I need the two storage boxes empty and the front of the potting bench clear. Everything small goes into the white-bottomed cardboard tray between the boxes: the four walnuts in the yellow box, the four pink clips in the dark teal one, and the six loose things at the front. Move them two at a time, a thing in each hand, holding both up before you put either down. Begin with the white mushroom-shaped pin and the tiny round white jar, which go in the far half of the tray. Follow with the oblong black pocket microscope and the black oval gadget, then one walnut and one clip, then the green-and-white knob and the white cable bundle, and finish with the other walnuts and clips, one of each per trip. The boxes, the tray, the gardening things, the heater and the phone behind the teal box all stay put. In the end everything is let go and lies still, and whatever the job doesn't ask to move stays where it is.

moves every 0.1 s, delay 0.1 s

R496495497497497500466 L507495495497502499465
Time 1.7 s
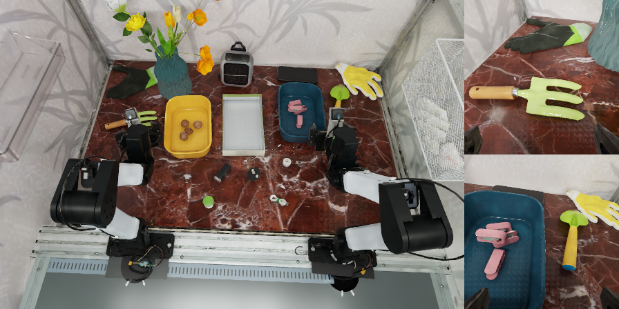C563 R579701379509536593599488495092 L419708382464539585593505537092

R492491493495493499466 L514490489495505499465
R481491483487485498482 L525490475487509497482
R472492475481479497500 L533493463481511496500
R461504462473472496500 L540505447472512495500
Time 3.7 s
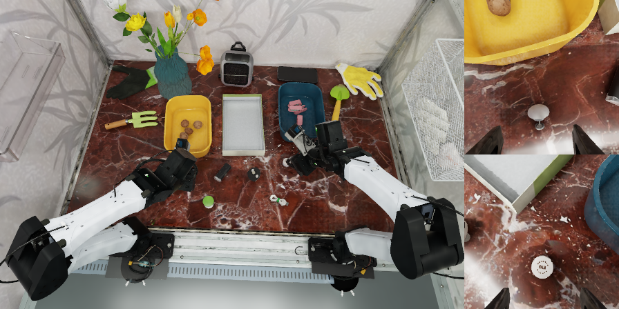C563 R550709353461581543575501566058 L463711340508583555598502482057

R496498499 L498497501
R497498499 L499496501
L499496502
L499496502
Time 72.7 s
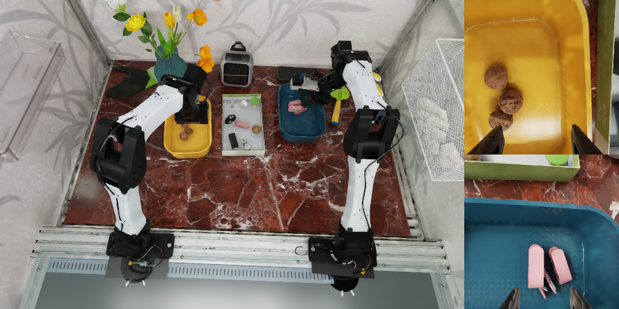C563 R563705409449585516505485599042 L468707387501596528600498502055

L468498513496483505500
L478499512497488504500
L484499507497492503500
L490496502498495502500
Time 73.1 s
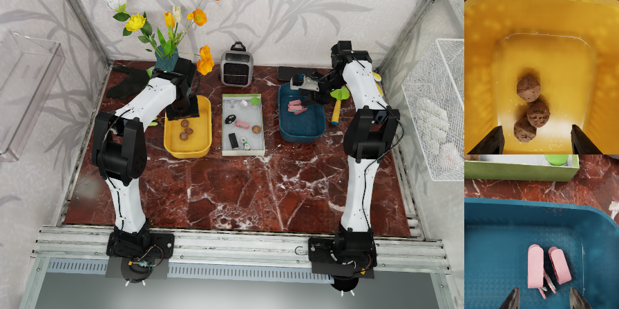C563 R563705409449585516505484599042 L460708392496597524599500516055

L493493500499496502500
L494493498499497502500
L495493498500497502500
L496493498500497502500
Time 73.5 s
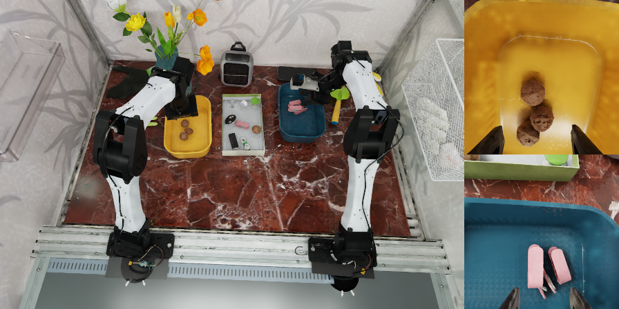C563 R563705409450585516505484599042 L459709393496597523599500517055

L496493498500497502500
L496493499500498502500
L496494500
L497496499
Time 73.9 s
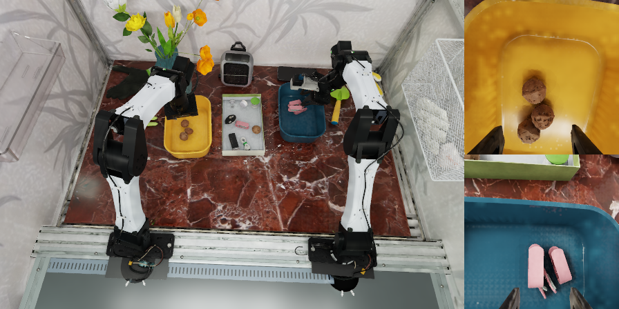C563 R563705409450585516505485599042 L458708393495597523598501519055

L497498499
L499498499
L500498500
hold
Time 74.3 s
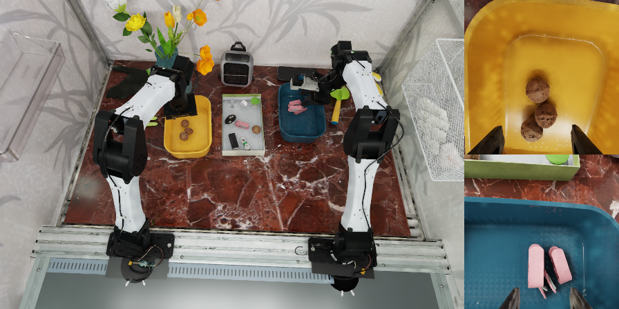C563 R563705409450585516505485599042 L457707392493597522598502519055

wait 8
R495506502502499500500 L500506509502500500500
R489512504 L499514517503501499500
R489520506504499500500 L499528520504501499500
R488522509506498500500 L498542520504500499500
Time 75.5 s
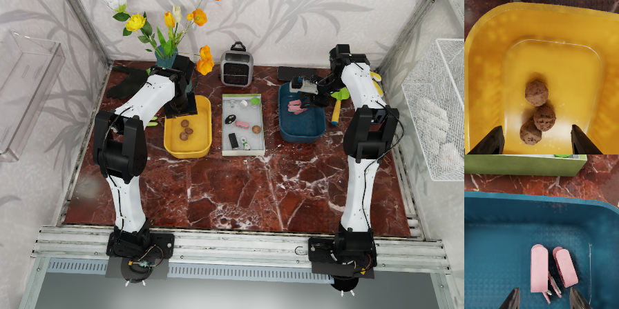C563 R563709409450585515505486599042 L457707394494597525598501520055

R490522506505498500500 L498551511500501500500
R494516506505499500500 L498553501496501501500
R497509505504499500500 L498543497495501501500
R497505502502500500500 L498533495495501501500
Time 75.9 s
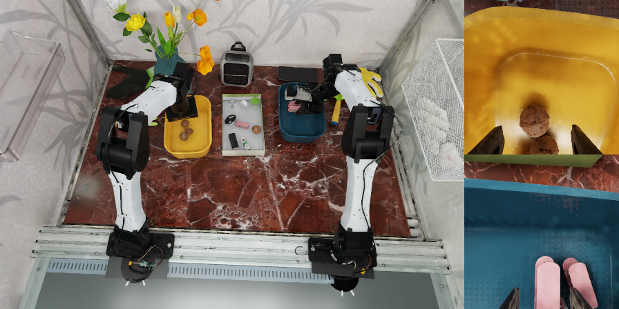C563 R561719409450585514504486599042 L457717397494596526598500521055

R497499502 L498525495496501501500
R497498501 L498522495496501501500
R497496502 L498521495496501501500
R497495502 L498520495496501501500
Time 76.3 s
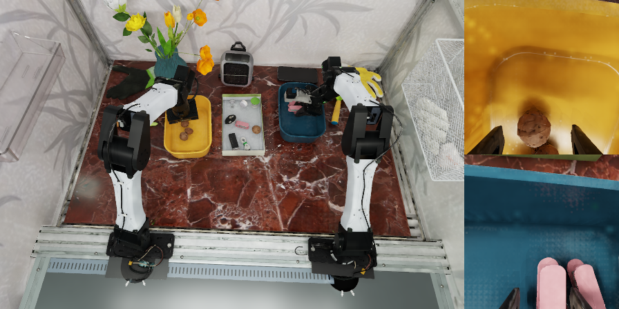C563 R561721409450585514504486599042 L457720397494596526598500521055

R497495502 L498520494496501501500
R497495501 L498518494496501501500
R497495501 L499511496497501501500
R498495501 L500503500
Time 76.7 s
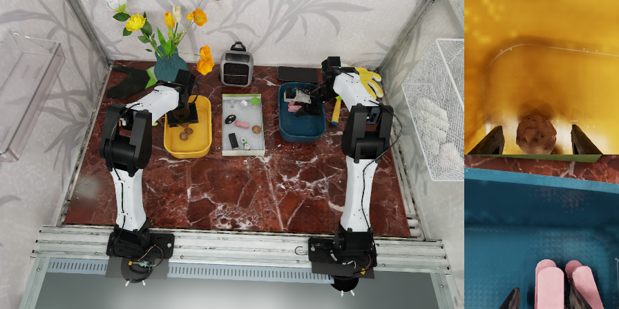C563 R560721409450585515504485599042 L456724396493597523598502521055

R500495501 L500498502
R501495501 L500498502
R501495501 L500498501
R501495501 L501498501
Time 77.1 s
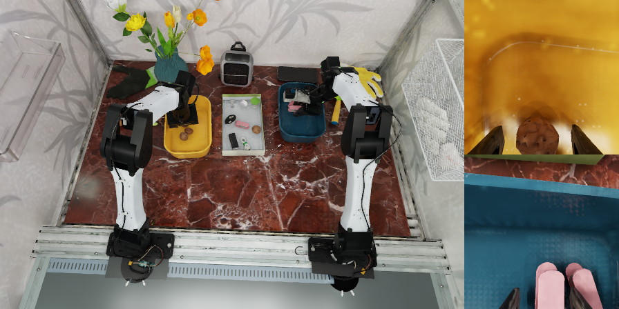C563 R560721409450585515504485599042 L456725396493597522598502520055

R501495501 L501498501
R501496501 L501498501
R501496501 L501498501
R501496501 L500498501
R500496501 L500498501
R500498500 L501498501
L501498501
L500498501
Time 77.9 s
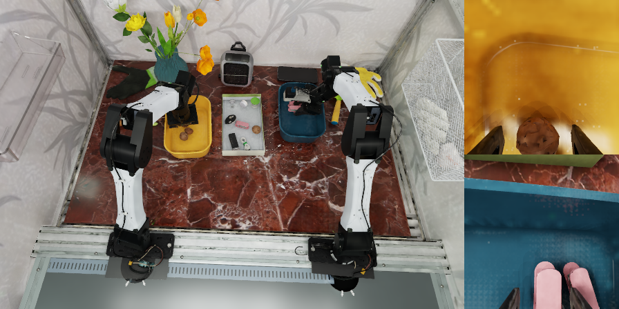C563 R560720409450585515504484599042 L456725396493597522598502520055

L500498501
hold
hold
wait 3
R501501500500500500460 L500500499500500500460
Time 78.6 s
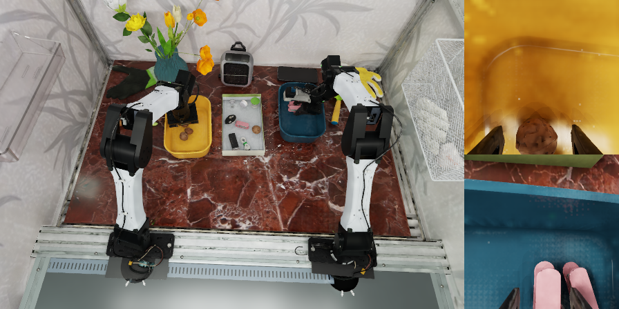C563 R560720409450585516504484599042 L456725396493597523598502520055

R501501500500500500460 L500500499500500500460
R500501500500500500479 L500500499500500500464
R501507499498500500483 L500500499500500500471
R500507499498500500483 L500500499500500500471
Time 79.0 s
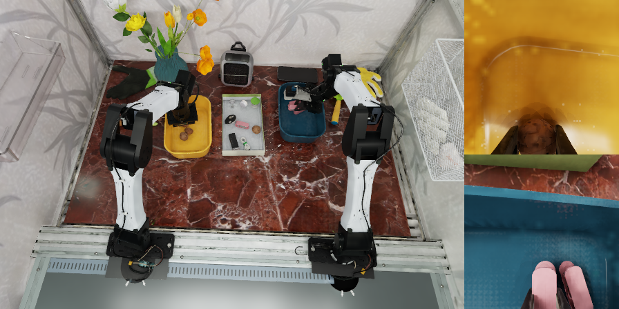C563 R560718409450585517504483598017 L456725396493597523598502520030

R500507499498499500483 L500500499500500500471
R499497499 L500492499
R500488499 L500484499
R501472499498502500490 L500470496498500500490
R501461497496503499490 L500457494498500500490
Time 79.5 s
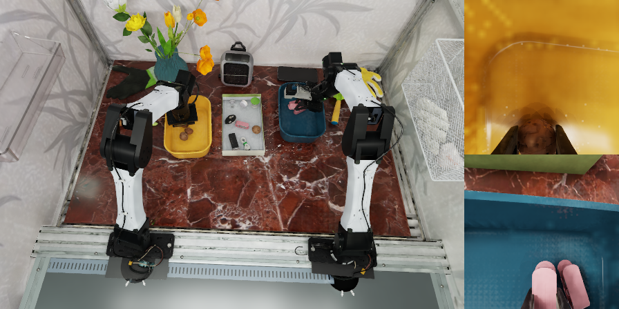C563 R560715409450585516504483599017 L456724395493597521598503520030

R498453504496521501490 L500447491499499500490
R494448511498538502490 L499443485
R482460509497549505490 L502448487501500500490
R468460513502554506490 L505456491503500499490
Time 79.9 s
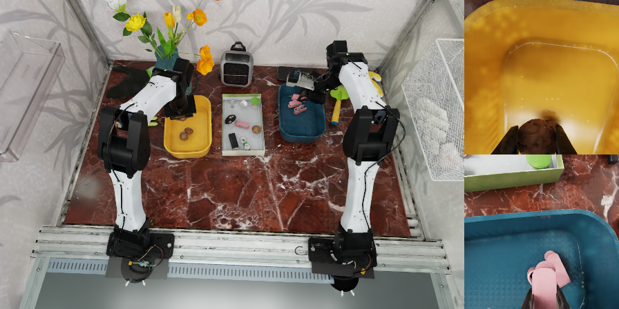C563 R560704410454586522524487596017 L456711395492598521598503520030

R458470512504554506490 L505472494
R456482511504554507490 L503484495
R459493507503554507490 L503489496
R462497505502555506490 L503489498
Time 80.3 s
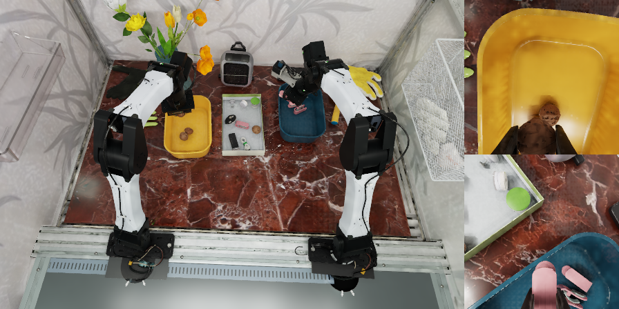C563 R545700408468587538565491576017 L456705394493597521598503520030

R463496504503554505490 L503489499
R463494502504552505490 L503489500
R464498503504547505490 L502490501
R466504505503543505490 L501493501
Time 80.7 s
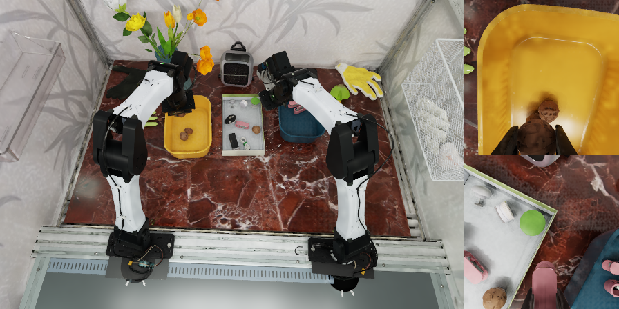C563 R529702405485587546591494540017 L456703393493597522598503520030

R472512505502538503490 L500497501
R477517502500533502490
R482515502501527501490 L500502500
R485511503502522501490
